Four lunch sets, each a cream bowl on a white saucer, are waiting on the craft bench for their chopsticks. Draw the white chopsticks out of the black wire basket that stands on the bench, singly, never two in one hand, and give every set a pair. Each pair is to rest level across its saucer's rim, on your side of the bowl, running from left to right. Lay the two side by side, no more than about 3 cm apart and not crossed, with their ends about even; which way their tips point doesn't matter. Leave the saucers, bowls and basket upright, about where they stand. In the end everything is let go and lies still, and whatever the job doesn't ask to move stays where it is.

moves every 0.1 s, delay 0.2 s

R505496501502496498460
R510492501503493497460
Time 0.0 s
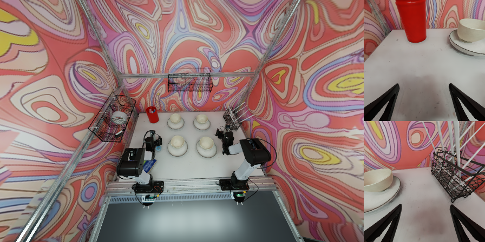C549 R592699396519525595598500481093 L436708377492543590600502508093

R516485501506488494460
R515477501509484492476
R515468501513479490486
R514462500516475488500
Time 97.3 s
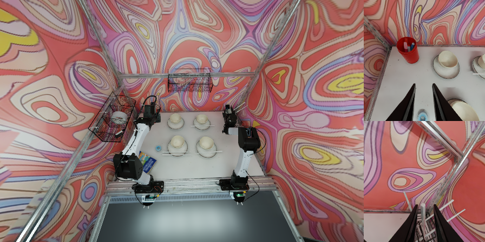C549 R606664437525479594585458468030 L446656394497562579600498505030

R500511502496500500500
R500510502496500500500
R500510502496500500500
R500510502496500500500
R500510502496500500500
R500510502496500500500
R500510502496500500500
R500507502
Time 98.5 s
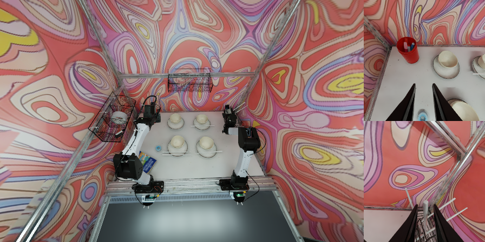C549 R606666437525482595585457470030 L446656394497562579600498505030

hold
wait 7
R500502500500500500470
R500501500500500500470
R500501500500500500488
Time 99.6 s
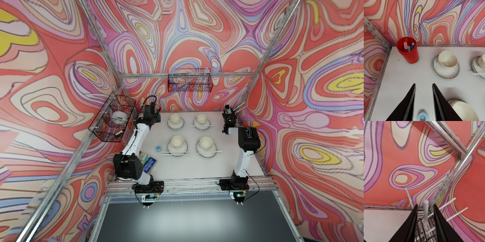C549 R606667437525482595585457470012 L446656394497562579600498505030

R500501500500500500494
R500501500500500500494
R500501500500500500494
R499491501
R498480501
R498463502500500502494
R497447501501500504494
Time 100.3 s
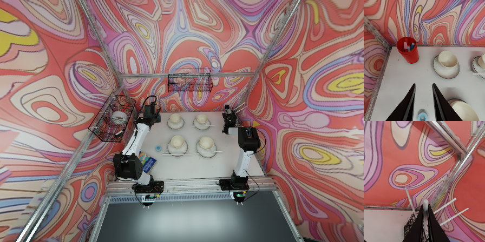C549 R606667437525483595585457470007 L446656394497562579600498505030

R497430497503500506494
R497420495505501508494
R495422493505500509494
R495430493503500510494
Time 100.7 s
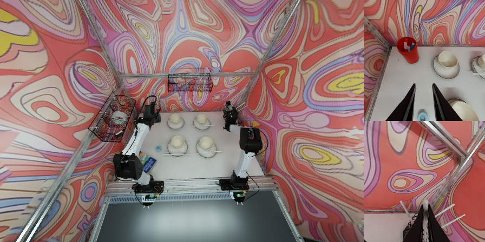C549 R607656439525485596586459471007 L446656394497562579600498505030

R494437494502500511494
R494438494502499512494
R491439494501499515494
R487440493501498517494
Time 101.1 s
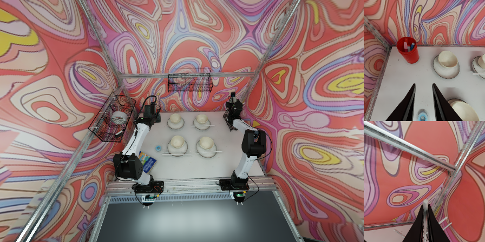C549 R606634440526483595590469470007 L446656394497562579600498505030

R479453491497498522494
R473468490494498525494
R467489487490500528494
R465502484487502529494
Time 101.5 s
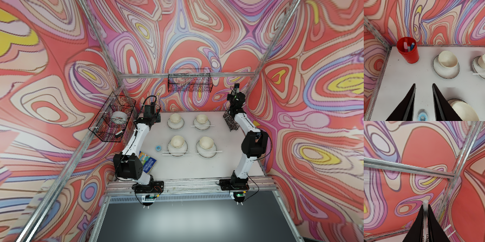C549 R602620441526486596594483472007 L446656394497562579600498505030

R463515481484504530494
R463520478484505530494
R462527476483507529494
R460535475482508528494
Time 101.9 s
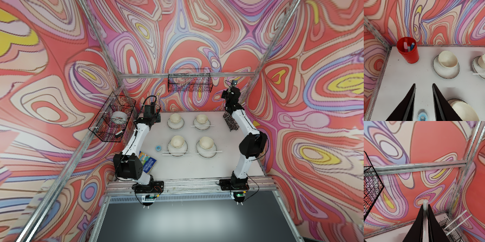C549 R589620439525505597596506474007 L446656394497562579600498505030

R456542474482510528494
R453549474481510528494
R450555473481511527494
R449556472482512527494
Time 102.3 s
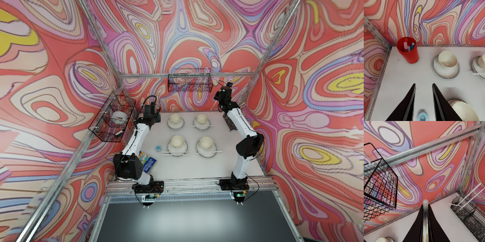C549 R573627433524527593591528469007 L446656394497562579600498505030

R447556472484513527494
R446555473485514527494
R447556475487515527494
R448556478489516528494
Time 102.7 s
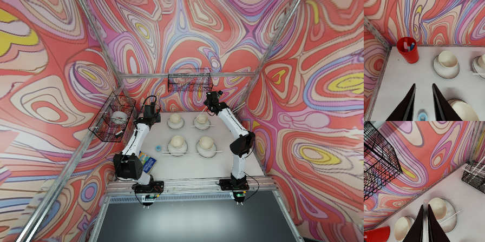C549 R554644426519550585579544457007 L446656394497562579600498505030

R448556481490516528494
R447556484491515529494
R447556487492514529494
R447555489493513530494
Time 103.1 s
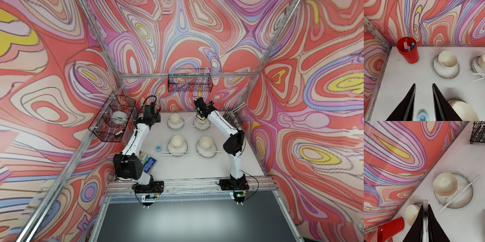C549 R534665420512566574556557440007 L446656394497562579600498505030

R450555491493513528494
R452556493493512527494
R457555495494510524494
R462552495495509521494
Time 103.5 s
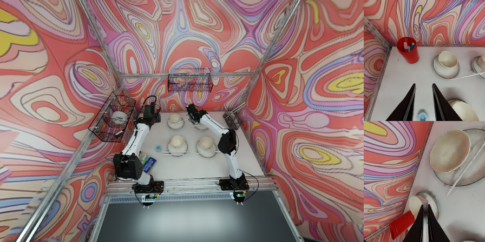C549 R519682418501574567532563430007 L446656394497562579600498505030

R469546498496507518494
R473542501498506515494
R481537507499504510494
R488534511500502506494
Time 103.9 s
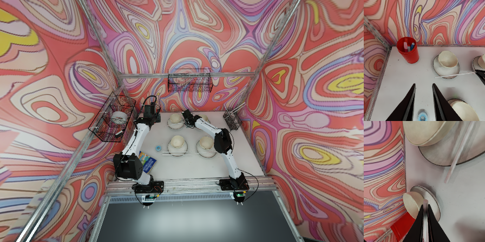C549 R510697417493578563516563424007 L446656394497562579600498505030

R492529513501501503494
R496522516
R497513515
R498505514
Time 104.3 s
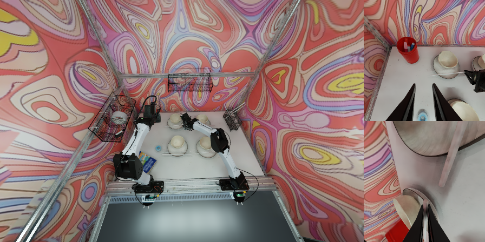C549 R506710419489579561511562422007 L446656394497562579600498505030

R500499510
R500498507
R500498504
R500499504
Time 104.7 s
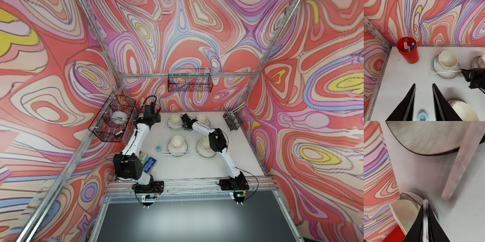C549 R506712422489578562509563423007 L446656394497562579600498505030

R501499503
R501499503
R501498503
R501498502
R501498502
R501498502
R501498502
R501498502
R501498502
R501498502
R501499502
hold
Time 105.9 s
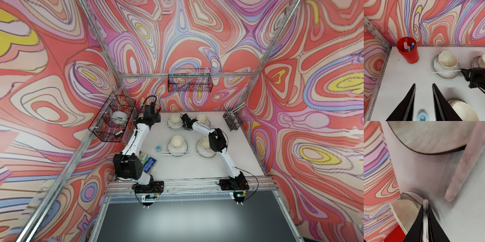C549 R505712423488577562509563423007 L446656394497562579600498505030

R502501501
R502501501
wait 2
R501500500500501500518
R501500500500501500518
R501500500500500500515
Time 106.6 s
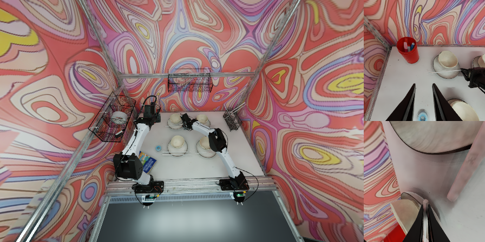C549 R505712423488577562510564423009 L446656394497562579600498505030

hold
hold
hold
R501499498
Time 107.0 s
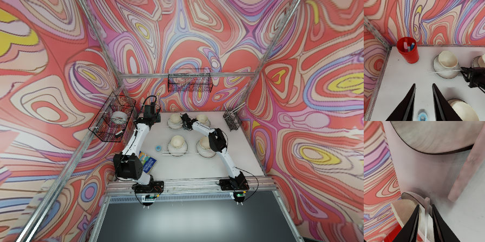C549 R505712423488577563510564424024 L446656394497562579600498505030

R501497497
R501486492
R502476487
R508463484500501498500
R516450484500501496500
R531440486502501493500
R544438488503501489500
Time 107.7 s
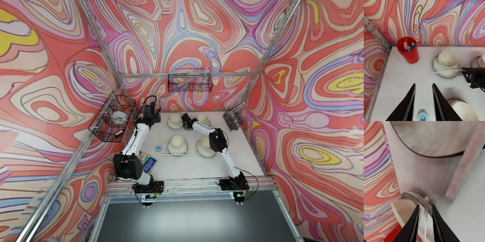C549 R507710422489578562510563423024 L446656394497562579600498505030

R562443491504500484500
R576451495504500481500
R585461498504500479500
R584465499505499478500
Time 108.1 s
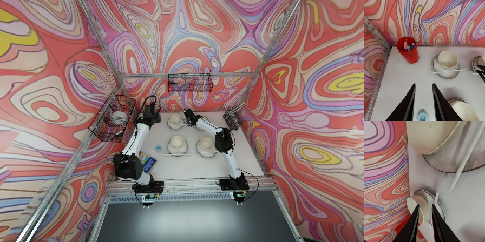C549 R521691421498575566517566426024 L446656394497562579600498505030

R581468499506497479500
R578467500508496480500
R577466501510496481500
R577465503511496481500
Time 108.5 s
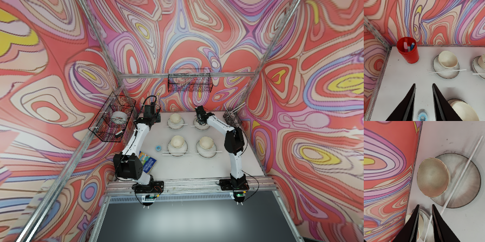C549 R548686422513572568530562428024 L446656394497562579600498505030

R576465503512496481500
R575466502513496481500
R575466502513496481500
R574464502513496481500
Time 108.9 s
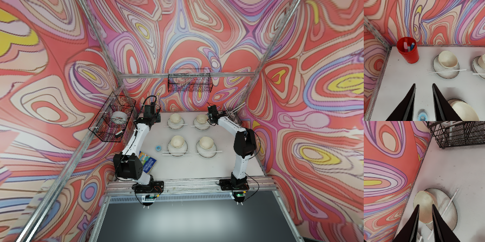C549 R575681423525564573542561432024 L446656394497562579600498505030

R571462504514496481500
R568461504514495481500
R562463505513495482500
R558463507513495482500
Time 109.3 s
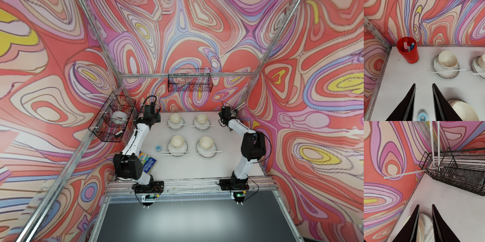C549 R602676424537552577552557436024 L446656394497562579600498505030

R552465509512496483500
R547468510511496484500
R541476513508497486500
R537484517506497488500
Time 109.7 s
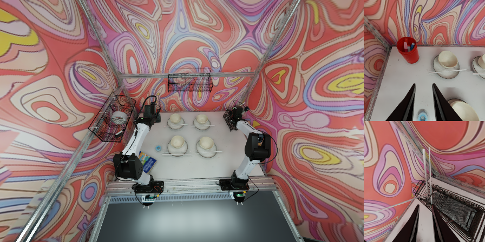C549 R622670425545540580560553440024 L446656394497562579600498505030

R530490521505497490500
R525489523505497492500
R517488523506497494500
R512488522506496496500
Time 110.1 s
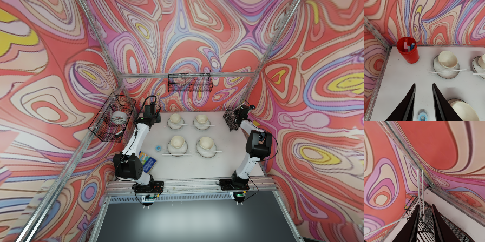C549 R636669429551533580564547440024 L446656394497562579600498505030

R505489516505496498500
R500489510504496499500
R496488506504497499500
R495488505504497500500
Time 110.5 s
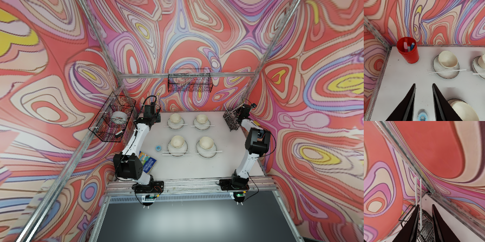C549 R641669434552529580566546441024 L446656394497562579600498505030

R495489504504497500500
R496489504504497500500
R495489504504497500500
R495489504504497500500
R495489504504497500500
R495489504504497500500
R495489504504497500500
R496490503504498500500
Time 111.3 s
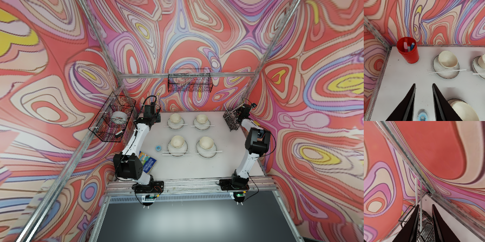C549 R641669435551529581567545441024 L446656394497562579600498505030

R498491502503499500500
R499492501
R499494501
R499494500
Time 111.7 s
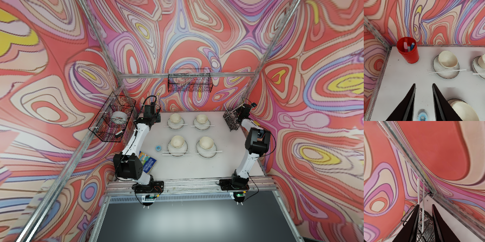C549 R641668435550527582568546443024 L446656394497562579600498505030

R500495500
R500495500
R500496500
R499496500
R500496500
R500496500
R500496500
R499496500
R499496500
R499496500
R500496500
R505499508502500500506
R509501516502500500506
R508504516
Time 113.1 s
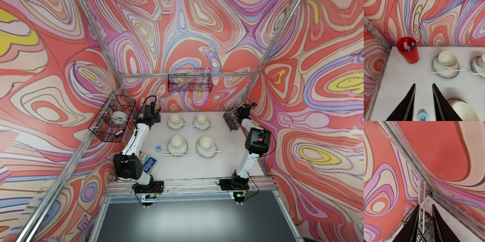C549 R641667436550527582568547444025 L446656394497562579600498505030

R508510515
R508511512
R509508513
R508508511
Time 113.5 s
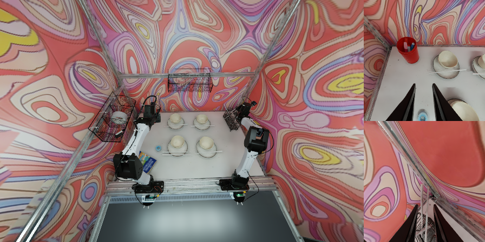C549 R643667442550524583569548445029 L446656394497562579600498505030

R506511508
R505513507497500502500
R504514506497500502500
R505515507497501502500
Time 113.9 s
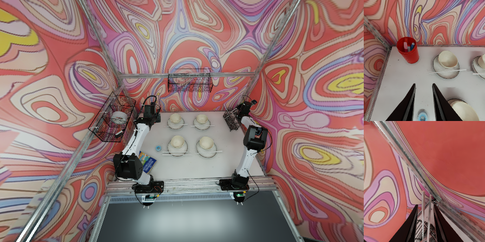C549 R645666445550522584569549446029 L446656394497562579600498505030

R504515506497501502500
R503514503496501502500
R502513500496500502500
R502511499496500502500
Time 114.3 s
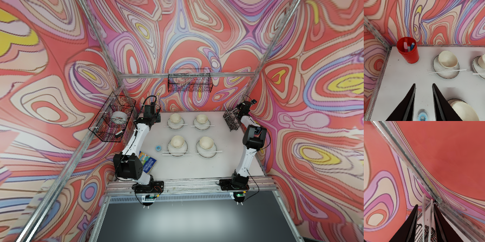C549 R646667448550522584569549446029 L446656394497562579600498505030

R501511499497500502500
R501511499497500502500
R501511499497500502500
R501511499497501502500
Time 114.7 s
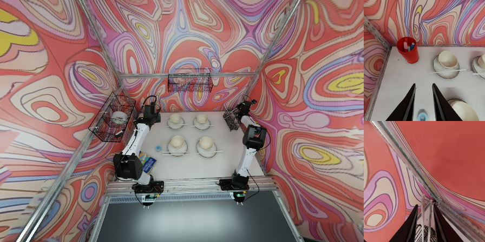C549 R646667448550523584569549446029 L446656394497562579600498505030

R501511499497501502500
R501511499497501502500
R501511499497500502500
R501511499497500502500
R501511499497500502500
R501511499497501502500
R502512499497501502500
R502513499497501502500
R502512499
R502511499
R502511499
R502511499
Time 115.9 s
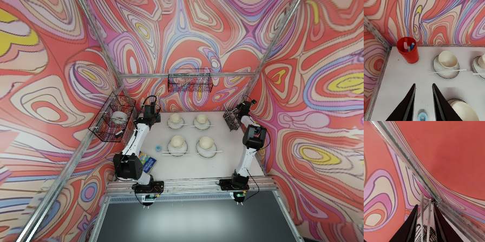C549 R646668448550523583568549446029 L446656394497562579600498505030

R501511500
R501511500
R500510500
R500509499
R500508499
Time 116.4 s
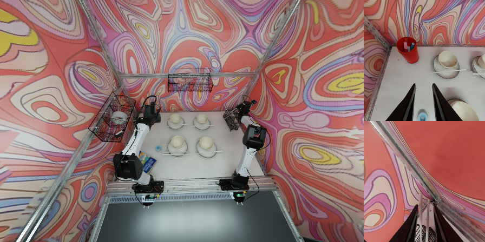C549 R647669448550524583568548445029 L446656394497562579600498505030

R500508499
R500508499
R500508499
R500508499
R500508499
R500508499
R500507500
R500506500
R500504500
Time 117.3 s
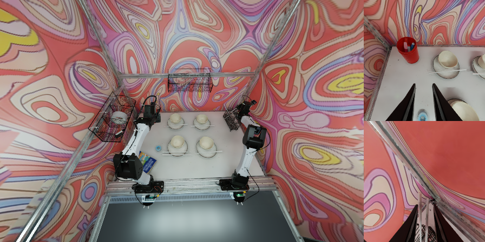C549 R647669448550525583568549445029 L446656394497562579600498505030

R501502500
R500502500
R500501500
R501501500500500500471
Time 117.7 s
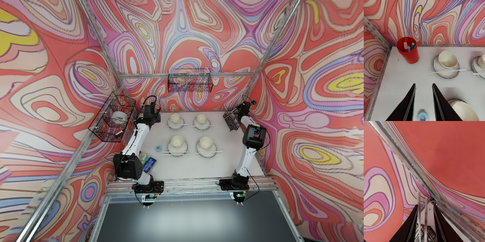C549 R647670448550525583568548444029 L446656394497562579600498505030

R500501500500500500471
R500501500500500500488
hold
hold
